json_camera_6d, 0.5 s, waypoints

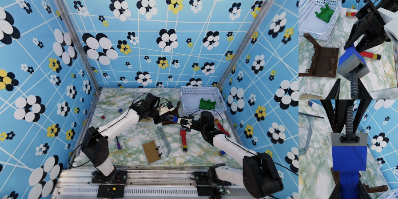R 188 133 827, -79 -19 59, 28 -96 7, 26. L 105 112 787, 74 30 61, 22 75 -63, 23. Camera 896, 0 -64 -77
{"right": {"position": [0.188, 0.133, 0.827], "rotation": [-0.550, -0.224, -0.804, 0.281, -0.957, 0.074], "gripper": 0.026}, "left": {"position": [0.105, 0.112, 0.787], "rotation": [0.640, -0.596, -0.485, 0.216, 0.745, -0.631], "gripper": 0.023}}

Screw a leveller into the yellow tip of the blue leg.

{"right": {"position": [0.192, 0.136, 0.832], "rotation": [-0.564, -0.249, -0.788, 0.299, -0.950, 0.086], "gripper": 0.000}, "left": {"position": [0.049, 0.090, 0.752], "rotation": [0.720, -0.532, -0.446, 0.200, 0.774, -0.600], "gripper": 0.031}}
